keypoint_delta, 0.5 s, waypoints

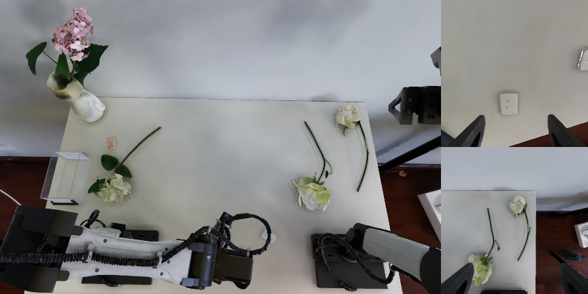R 408 475 266, 1 89 46, 100 -1 -2, 94. L -27 741 -27, 3 100 0, 87 -2 -48, 69. Camera 786, 1 94 35, 100 -1 0

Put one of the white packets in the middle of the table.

L496503500489503502496498496
